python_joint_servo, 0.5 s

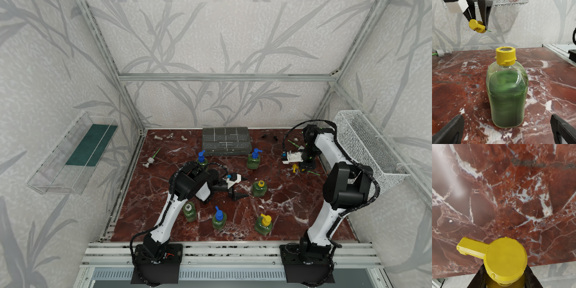R joints -7 110 94 -75 5 -83, 351 -362 126, -3 -9 -100, 97 -23 -1, 32. L joints -38 136 51 81 55 5, 285 -85 57, -4 -100 -4, -100 4 0, 83. Camera -115 56 886, 64 1 -77, 1 -100 -1
right.servo_j([-0.123, 1.916, 1.633, -1.305, 0.093, -1.454])
right.gripper.move(0.032)
left.servo_j([-0.660, 2.381, 0.894, 1.414, 0.960, 0.088])
left.gripper.move(0.083)

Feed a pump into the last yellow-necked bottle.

right.servo_j([-0.113, 1.706, 1.589, -1.356, -0.378, -1.399])
right.gripper.move(0.000)
left.gripper.move(0.082)
